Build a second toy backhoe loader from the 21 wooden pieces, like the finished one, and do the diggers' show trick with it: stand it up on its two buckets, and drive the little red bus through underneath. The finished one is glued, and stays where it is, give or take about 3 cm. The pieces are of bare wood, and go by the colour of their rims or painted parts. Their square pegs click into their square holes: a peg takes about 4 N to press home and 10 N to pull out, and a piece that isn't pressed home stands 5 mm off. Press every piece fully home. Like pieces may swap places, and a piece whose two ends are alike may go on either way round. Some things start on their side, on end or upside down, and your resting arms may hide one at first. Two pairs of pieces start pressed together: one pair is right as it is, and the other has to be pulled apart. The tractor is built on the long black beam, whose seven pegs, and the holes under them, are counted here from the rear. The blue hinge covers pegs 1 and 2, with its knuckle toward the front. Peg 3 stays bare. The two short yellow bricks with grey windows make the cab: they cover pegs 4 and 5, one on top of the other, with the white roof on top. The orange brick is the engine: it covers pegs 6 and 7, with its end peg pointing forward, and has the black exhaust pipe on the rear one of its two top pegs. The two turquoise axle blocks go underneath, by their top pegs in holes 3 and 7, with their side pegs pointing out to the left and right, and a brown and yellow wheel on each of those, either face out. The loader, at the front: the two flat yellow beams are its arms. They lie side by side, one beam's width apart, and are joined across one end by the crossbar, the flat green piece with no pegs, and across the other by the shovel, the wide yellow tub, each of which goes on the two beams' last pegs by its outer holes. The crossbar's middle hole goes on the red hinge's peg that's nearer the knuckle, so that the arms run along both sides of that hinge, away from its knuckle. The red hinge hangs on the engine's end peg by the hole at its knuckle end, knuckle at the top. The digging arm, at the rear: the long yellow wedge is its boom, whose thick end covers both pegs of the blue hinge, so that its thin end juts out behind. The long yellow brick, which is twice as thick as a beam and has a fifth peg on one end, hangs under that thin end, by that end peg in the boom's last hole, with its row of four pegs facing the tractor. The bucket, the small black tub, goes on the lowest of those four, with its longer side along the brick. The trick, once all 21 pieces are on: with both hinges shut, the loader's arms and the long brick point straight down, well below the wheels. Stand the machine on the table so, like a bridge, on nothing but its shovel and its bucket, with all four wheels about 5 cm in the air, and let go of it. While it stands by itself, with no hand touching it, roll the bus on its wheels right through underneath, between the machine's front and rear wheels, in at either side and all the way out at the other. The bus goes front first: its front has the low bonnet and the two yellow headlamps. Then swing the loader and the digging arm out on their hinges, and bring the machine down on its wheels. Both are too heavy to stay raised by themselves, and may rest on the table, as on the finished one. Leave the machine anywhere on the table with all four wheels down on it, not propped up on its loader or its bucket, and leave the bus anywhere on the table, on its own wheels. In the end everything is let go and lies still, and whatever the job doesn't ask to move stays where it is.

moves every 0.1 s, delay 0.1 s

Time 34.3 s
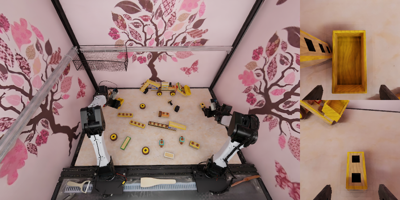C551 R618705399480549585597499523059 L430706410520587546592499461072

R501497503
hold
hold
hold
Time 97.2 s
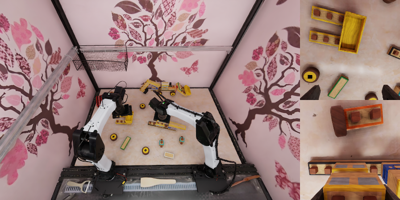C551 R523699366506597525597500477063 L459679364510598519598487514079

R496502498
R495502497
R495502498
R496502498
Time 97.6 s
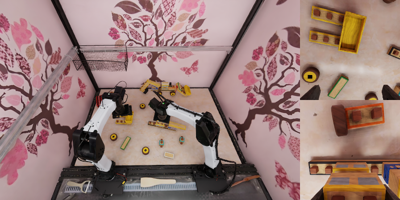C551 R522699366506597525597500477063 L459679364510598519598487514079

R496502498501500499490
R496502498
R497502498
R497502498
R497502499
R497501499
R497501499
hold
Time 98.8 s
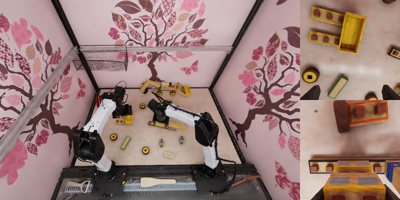C551 R521700365507596526597499477063 L459679364510598520598487514079

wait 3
R500500501
R500501501
R500502500
R500502500
R501502500
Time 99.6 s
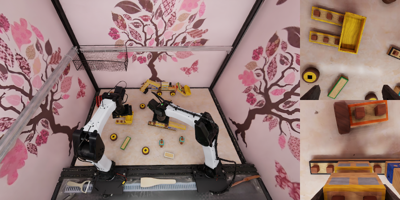C551 R521700365506596526597500477063 L459679364510597520598487514079

R501502499
R501503499
R502503499
R502503499
R501502499
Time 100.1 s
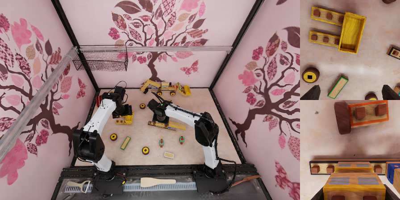C551 R521700365506596526597500477063 L459679364510597520598487514079

R500501500
hold
R500501500
R500502500
R500502500
R500502500
R500502500
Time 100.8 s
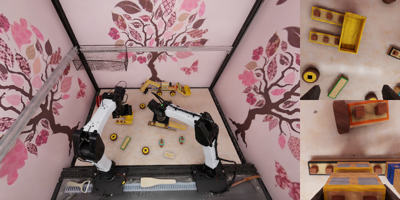C551 R521701365507596526597500477063 L459679364510597520598487514079

R500502500
R500502500
R500502500
hold
hold
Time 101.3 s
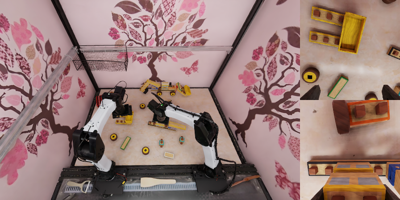C551 R521702365507596526597500477063 L459679364510597520598487514079

R500501499
R500502499
R500503500
R501511497498501499490
R502519494496500498490
R504524491494500497490
R506529488492500496490
R506527488492500496490
R505522488492500496490
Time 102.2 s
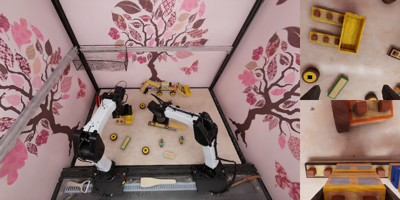C551 R521704365507596526597499477063 L459679364510597520598487514079

R506521488492500496490
R506521488492500496490
R506520488492500496490
R506520488492500496490
R506518489493500496490
R505518489493500497490
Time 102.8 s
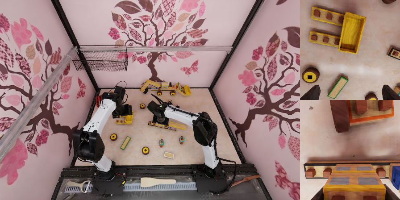C551 R521704365507596525597499476063 L459679364510597520598487514079

R505518489493500497490
R505518490493500497490
R505518489493500496490
R506518489493500496490
R501507496497500499490
R497495503502501502490
R498493502
R499491501501501501490
R499491502
R499491502
R499491501
R499491501
R499491502
R499491502
R498491502
R498492502
R498493503
R498494503
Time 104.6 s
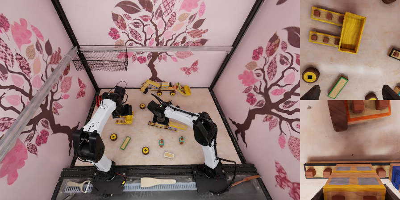C551 R522704365508597525597498476063 L459679364510597520598487514079

R498495503
R498495502
R499496502
R499497501
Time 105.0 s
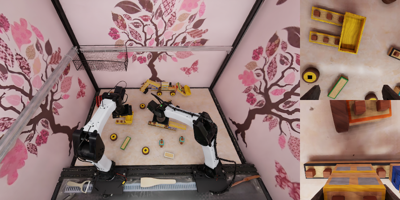C551 R521703365507596526597499476063 L459679364510597520598487514079

R499497501
R499497501
R499497501
R499497502
R500497501
R499497501
R499497501
R500498501
R500498501
R500498500
R500498500
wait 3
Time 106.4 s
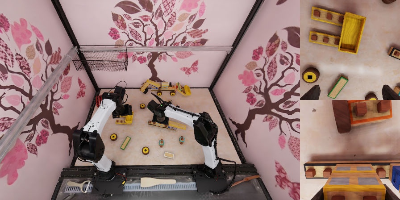C551 R521702365506596526597500476063 L459679364510597520598487514079

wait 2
R502504501 L509505504501507497500
R503508501 L517509507502514494500
R502507501499500499529 L524513510503520492500
R503507499499500499529 L528519511502524490500
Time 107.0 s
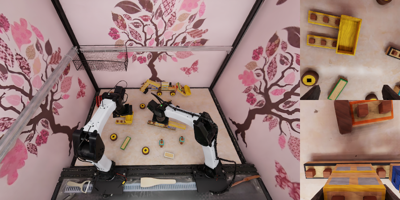C551 R520702366506596527597501476071 L461678366515596523598483506079

R504507498499500498520 L531525511502526489500
R503507498 L533530510501528489500
R500494497499500500500 L532530509501527489500
R496480496500499502500 L532526509503526489500
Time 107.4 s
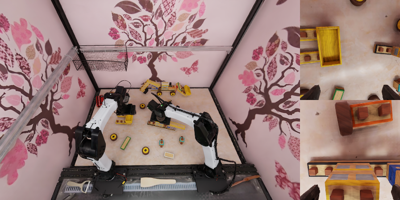C551 R520702366506596528597501476090 L468682370527594522596476485079

R494475496501499503500 L526522506502521490500
R495473495 L527523505503522490500
R498479491 L529525506503523489500
R502481486497500498500 L532527507504525488500
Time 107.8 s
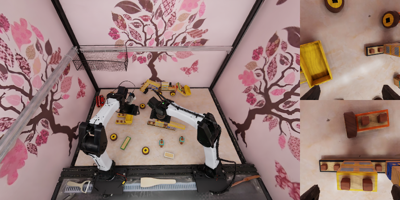C551 R519693367502595532597506476090 L474685373538590521589471464079

R505478483495500498500 L534528507505526487500
R520484489495503498500 L532525506506525487500
R534493494494505499500 L531521506507524487500
R539503497493506499500 L527518505506521488500
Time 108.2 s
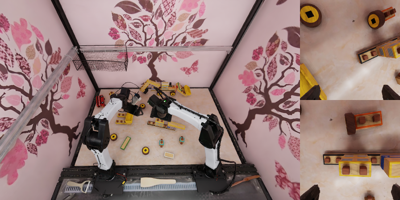C551 R522684365502595532597506475090 L482690377552584517574466442079

R536510498492505499500 L525516504506518489500
R525513497492503499500 L523513504506516490500
R516512494493500500500 L523511505506515490500
R514510494493499501500 L523512505505515490500
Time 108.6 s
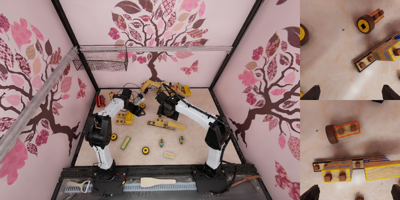C551 R532684367505595530595505468090 L486692380558580515564467431079

R517508496494500501500 L526515506507518489500
R518507498494501502500 L530515509509521487500
R512509496494500502500 L533515510512523485500
R505511495494498501500 L534515511513524484500
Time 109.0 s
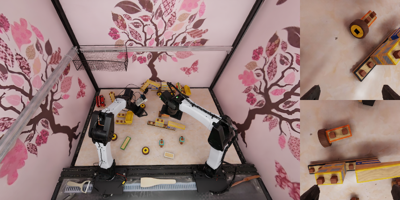C551 R539683368505596529593506465090 L493697383567574511548469418079

R499512493495497501500 L534515509514524483500
R497512493495497501500 L534513509515524482500
R497512494495498501500 L534513508515524482500
R497511495495498501500 L534514507515524482500
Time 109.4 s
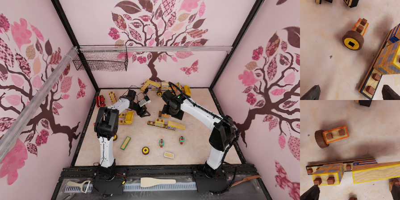C551 R539683367504596528594506465090 L501702387577564505527476407079

R498510495496498501500 L533515505515523481500
R499509497497499500500 L531516503515522481500
R499506498 L523511499510517485500
R499503501 L521509499509515486500
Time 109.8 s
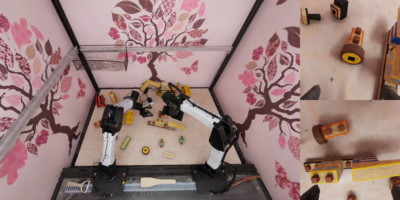C551 R539685366503597525594506467090 L508707390584554499507488401079

R500502501 L520507499509514486500
R500502501 L520509499508514486500
R500502501 L517511496505512488500
R500502501 L515511493502509490500
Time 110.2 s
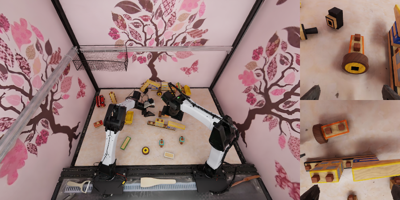C551 R539685366503597525594506467090 L512708392588548496496498400079

R500502501 L514509491500507492500
R500502501 L514509492499506493500
L514511491498506494500
L513513491497505494500
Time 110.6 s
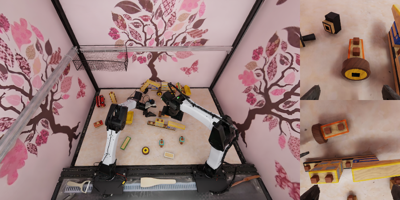C551 R539686366503597524594505467090 L515709392589546494493502400079

L511512492497504494500
L508510492496504494500
L506510491495504495500
L504511490494503496500
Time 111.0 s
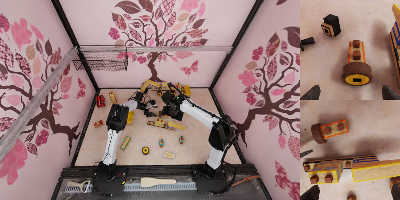C551 R539686366503597524594505467090 L517709392589544494491505400079

L504510491494503496500
L504509491494503496500
L504509491494503496500
L503508492495503496500
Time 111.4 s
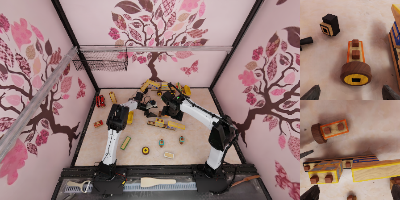C551 R539686366503597524594505467090 L517710391590543492490503401079

L503504494496502497500
L502500497
L501499499
hold
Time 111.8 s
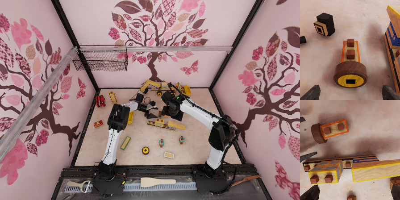C551 R539686366503597524594505467090 L518711390591540489488500401079

hold
hold
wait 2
L503503500
L507504499
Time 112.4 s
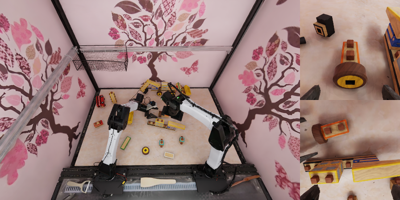C551 R538686366503597524594505467090 L518712390591540489488499401079

L512506498
L513508498
L512509498
L509510499
